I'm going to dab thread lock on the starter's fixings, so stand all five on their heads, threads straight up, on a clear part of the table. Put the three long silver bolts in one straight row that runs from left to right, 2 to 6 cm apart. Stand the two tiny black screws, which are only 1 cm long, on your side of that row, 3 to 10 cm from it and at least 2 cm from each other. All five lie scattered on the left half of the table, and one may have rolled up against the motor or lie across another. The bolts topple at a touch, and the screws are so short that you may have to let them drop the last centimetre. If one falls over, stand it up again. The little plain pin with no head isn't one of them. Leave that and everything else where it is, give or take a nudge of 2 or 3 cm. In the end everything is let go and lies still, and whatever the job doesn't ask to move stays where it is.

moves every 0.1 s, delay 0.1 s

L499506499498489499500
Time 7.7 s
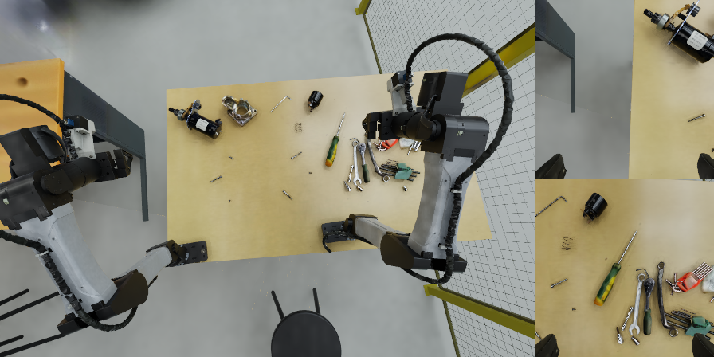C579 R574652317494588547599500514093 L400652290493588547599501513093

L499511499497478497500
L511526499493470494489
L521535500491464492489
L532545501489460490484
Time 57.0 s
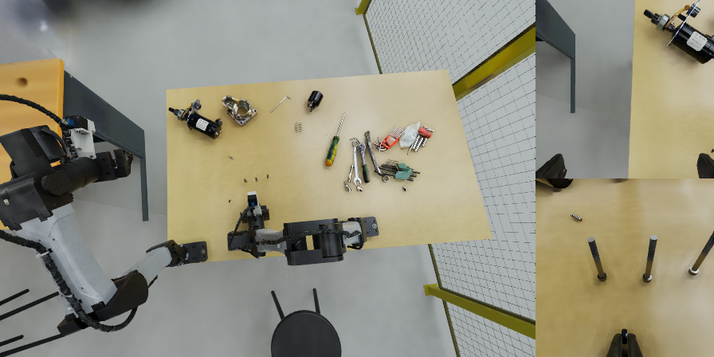C579 R485728277487544589599502513006 L401652290493588547599501514093

R500499499504499500496
R500499499503500499496
R501499498503500499496
hold
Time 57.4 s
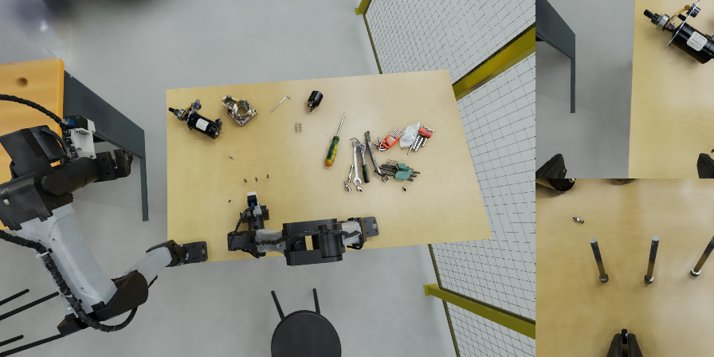C579 R484728277487542590599502513006 L401652290493588547599501514093

hold
hold
hold
hold
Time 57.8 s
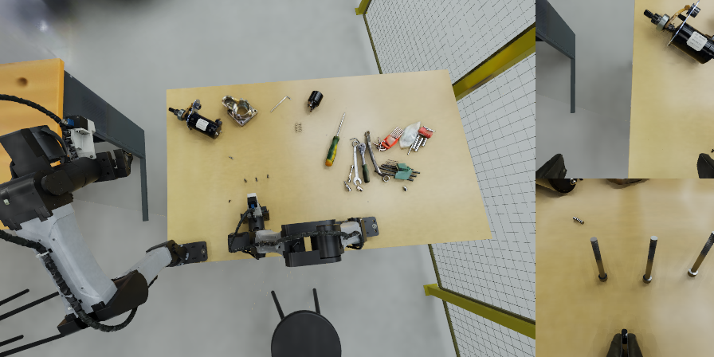C579 R485728277487540591599501514006 L401652290493588547599501514093

hold
hold
hold
hold
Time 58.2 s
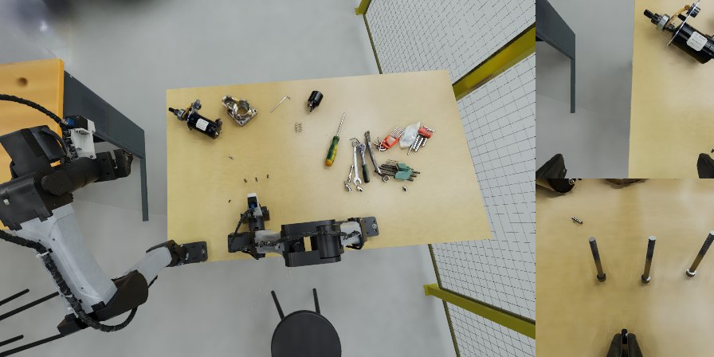C579 R485728277488541591599500513006 L401652290493588547599501514093

R498500500500499501520
R498500500500499501520
R498500500500499501515
hold
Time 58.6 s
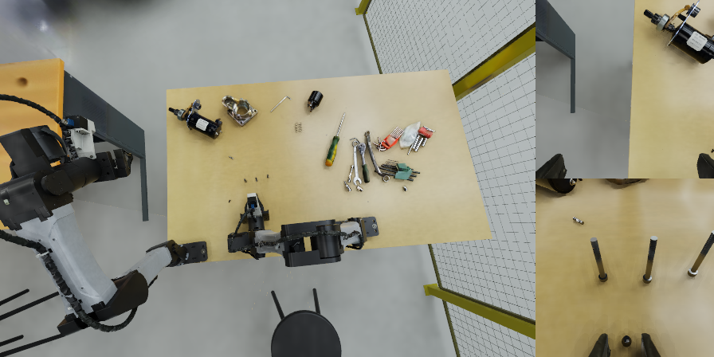C579 R485728277487540591599501513024 L401652290493588547599501514093

hold
hold
R506497499500500496500
R510493497500501494500
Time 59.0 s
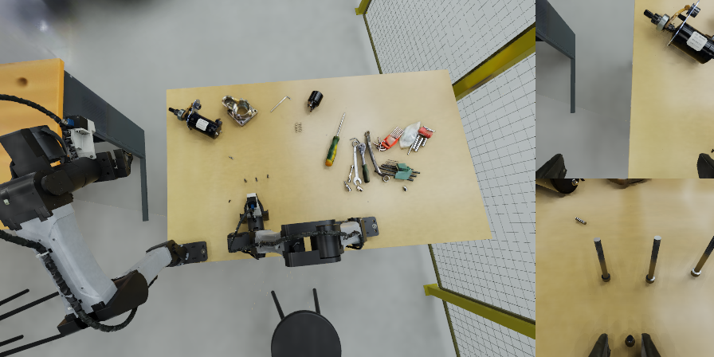C579 R484728277487540590599502514024 L401652290493588547599501514093

R509486493499498488500
R504480489498495483500
R496477489495491475500
R488475491493488468500
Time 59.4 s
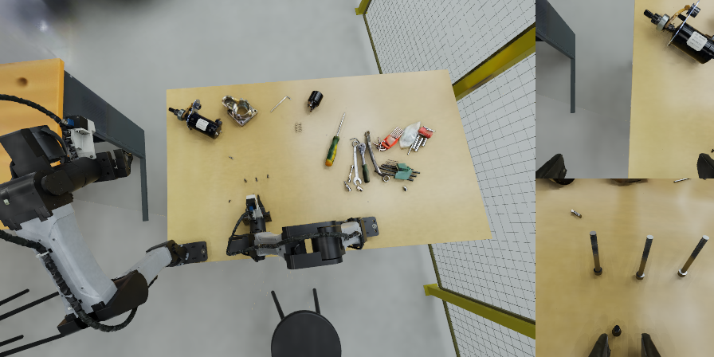C579 R486727275489542590598489517024 L401652290493588547599501514093

R485480495491483459500
R486485498489480453500
R488489500488477449500
R488491501487475448500
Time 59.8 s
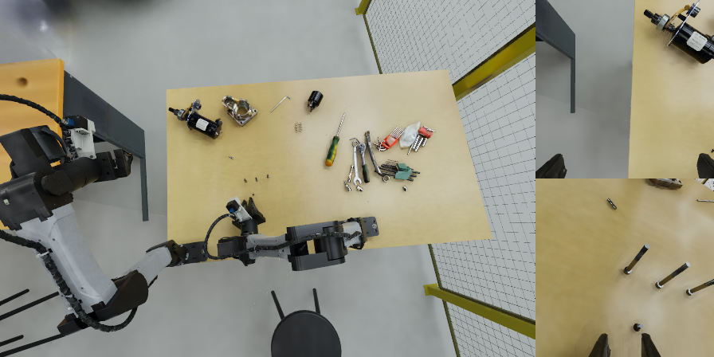C579 R480722272491552585584458534024 L401652290493588547599501514093

R490494501486472448500
R492499499485470448500
R495503499484467448500
R495504498483466449500
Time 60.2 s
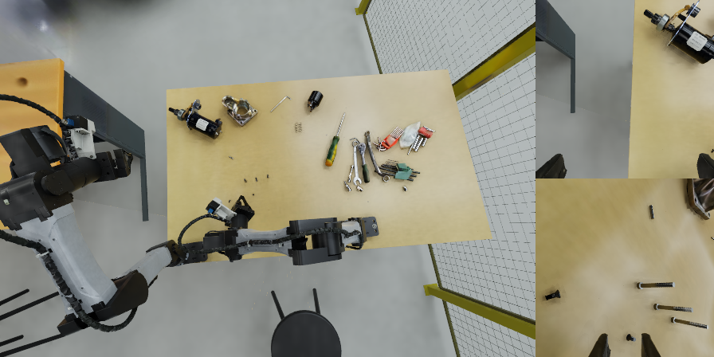C579 R474719272496564576546433558024 L401652290493588547599501514093

R495503498482464452500
R494502497481462454500
R496502497480460456500
R496502496479459458500
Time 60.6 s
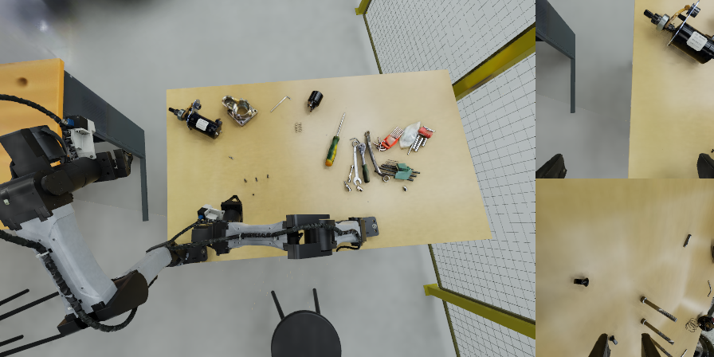C579 R470719272502575566493434575024 L401652290493588547599501514093

R498502496478457461500
R498503495477456463500
R499503494476455465500
R497503494476455468500
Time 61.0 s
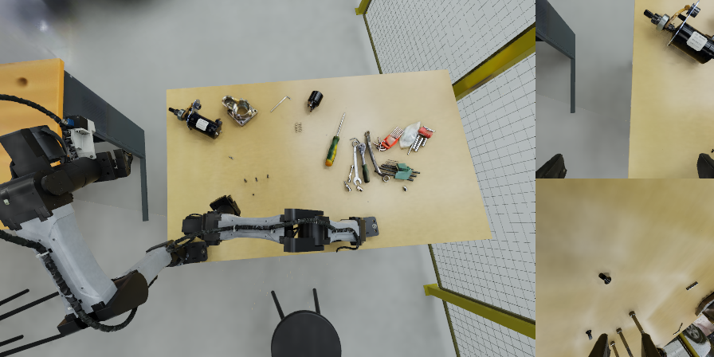C579 R466718271506585553444459572024 L401652290493588547599501514093

R498503495478458473500
R500502496479462477500
R502502497483471483500
R502502497487479488500
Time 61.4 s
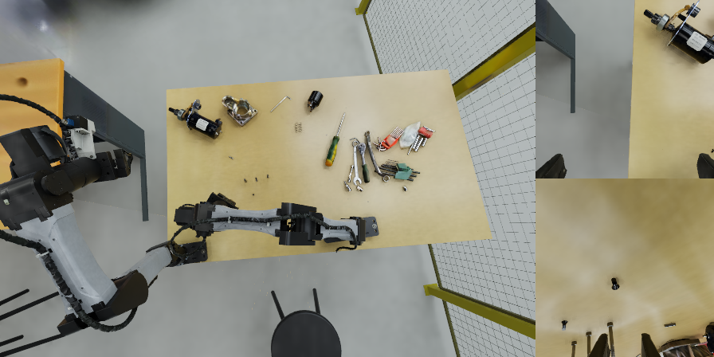C579 R463718271508591540414486548024 L401652290493588547599501514093

R505502497491487491500
R505502496493493494500
R504502497495497496500
R504501498496499497500
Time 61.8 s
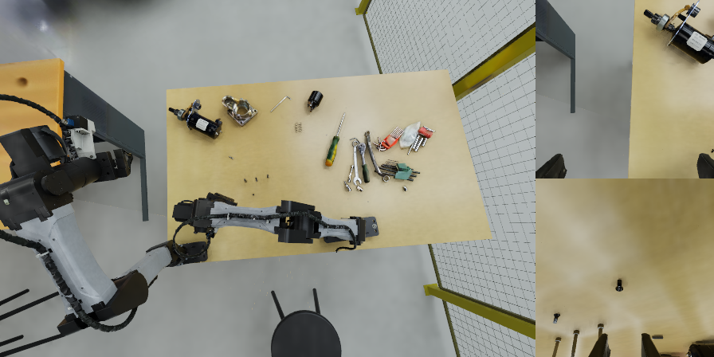C579 R463719271509593536407495536024 L401652290493588547599501514093

R504501499497500497500
R503501500497501498500
R503501500
R502500500
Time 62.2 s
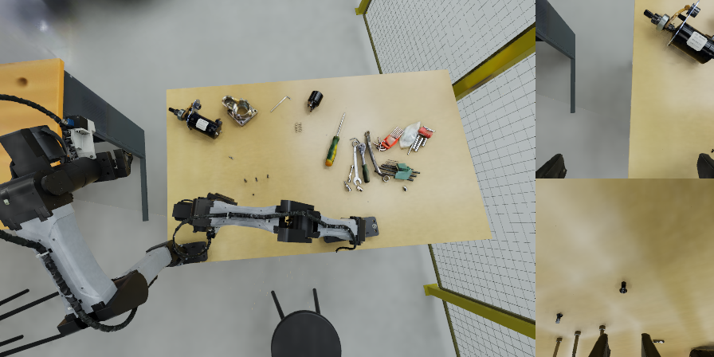C579 R464719271511594533406498535024 L401652290493588547599501514093

hold
hold
hold
hold
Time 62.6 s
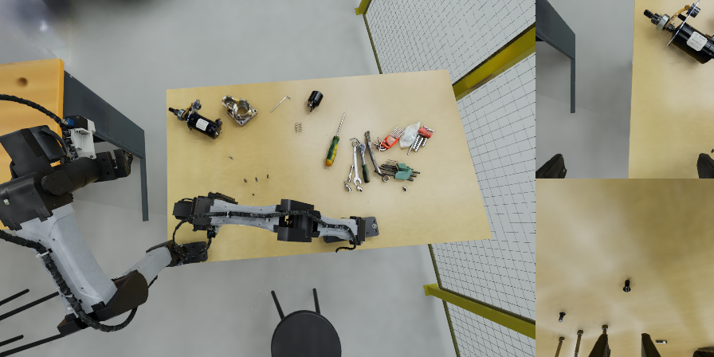C579 R464719271512594533407499536024 L401652290493588547599501514093

R497508500501503501500
R496515501501506502500
R496521501501507502500
R496523501500507502500
R498520501500505502500
R500519501500504501500
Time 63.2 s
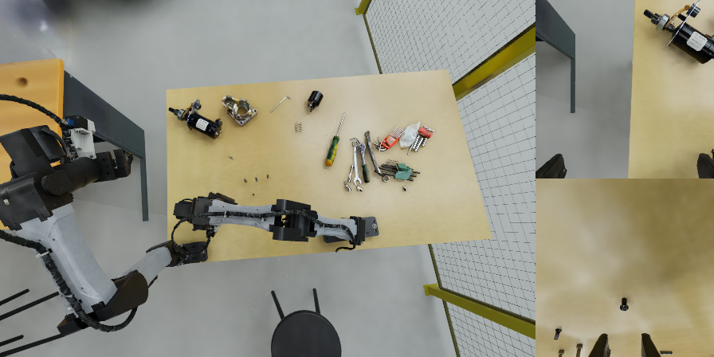C579 R464724271513594533408499540024 L401652290493588547599501514093

R501516501500503501500
R501514501
R501511501
R501509501
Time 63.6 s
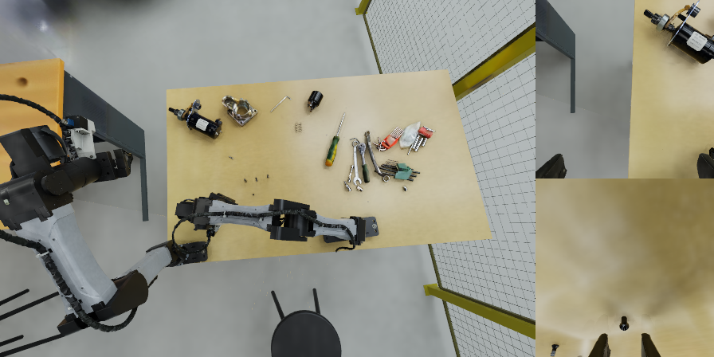C579 R464727271513594532409499541024 L401652290493588547599501514093

R500507501
R501508501
R502507501
R502507501
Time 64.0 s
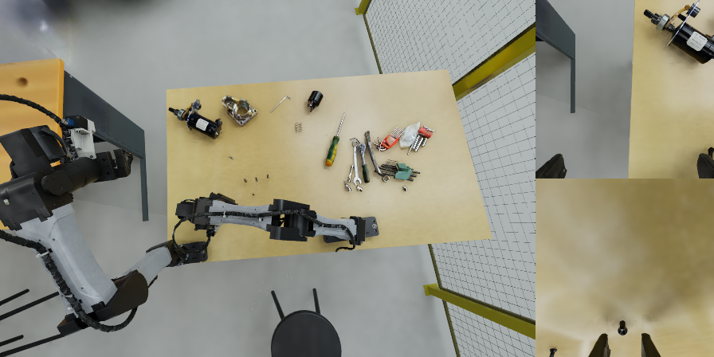C579 R463728271513594532409498541024 L401652290493588547599501514093

R502506501
R502506501
R502505501
R501504501
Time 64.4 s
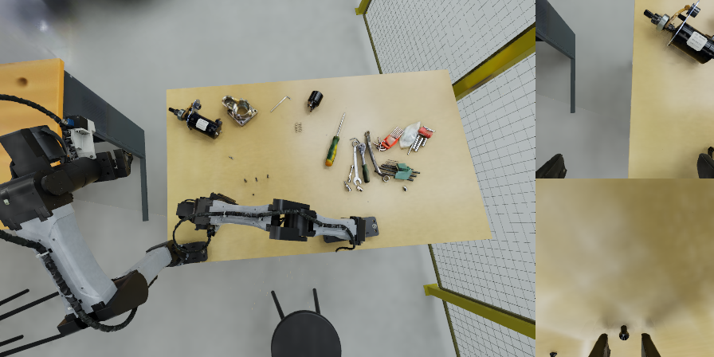C579 R464729271513594532409498542024 L401652290493588547599501514093

hold
hold
hold
hold
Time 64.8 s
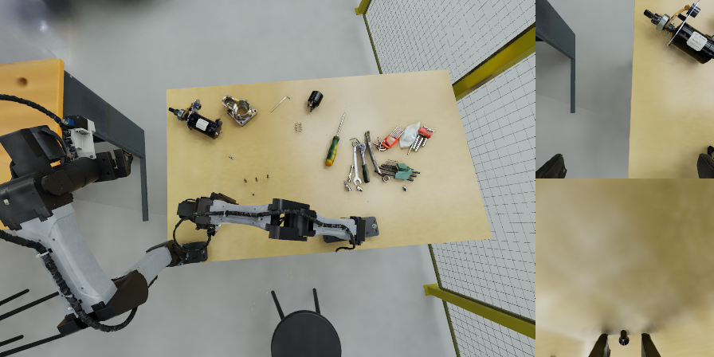C579 R464729271513594532410498543024 L401652290493588547599501514093

hold
R501500499500500499476
R501500499500500499476
R501500500500500499492
hold
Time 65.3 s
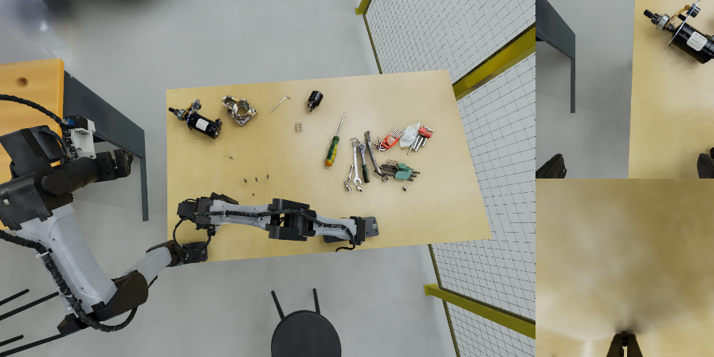C579 R464729271513594532410498543006 L401652290493588547599501514093

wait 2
R503496499500500498496
R505493498499500497496
R502485494496500500496
R496478491492501504496
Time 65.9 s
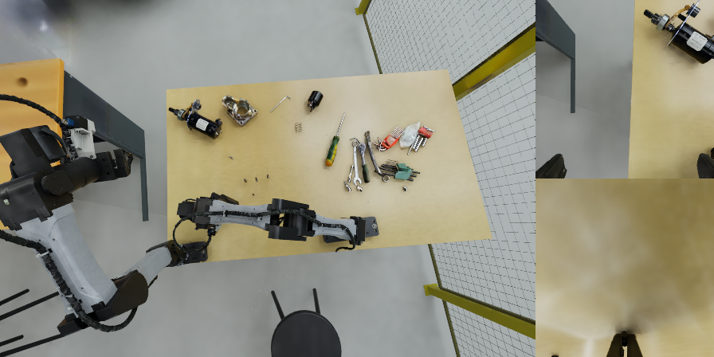C579 R465729271515594532410500543006 L401652290493588547599501514093

R495467491484504511496
R496457493477508518496
R505448499470512525496
R509442503466515532496
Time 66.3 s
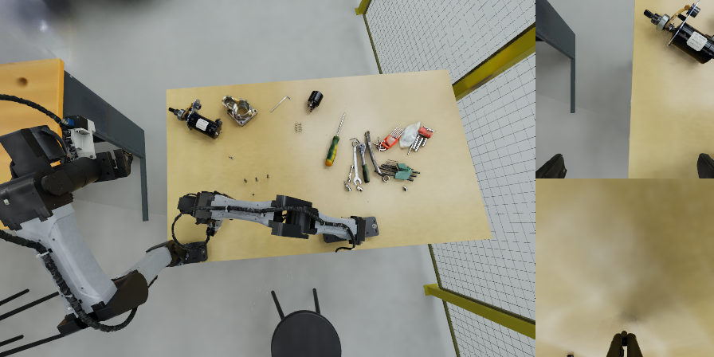C579 R467726269513598516413503549006 L401652290493588547599501514093

R510446504464515537496
R506454503464514541496
R504465502466513544496
R502470503468512547496
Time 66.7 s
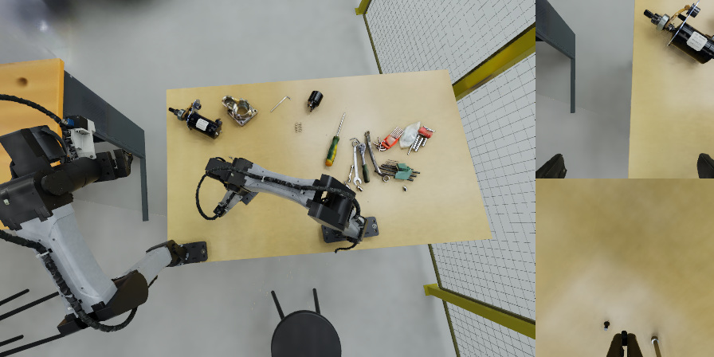C579 R477715274486597482426502567006 L401652290493588547599501514093

R503475506472512550496
R503477510476513552496
R506483511481512550496
R507487511485511548496
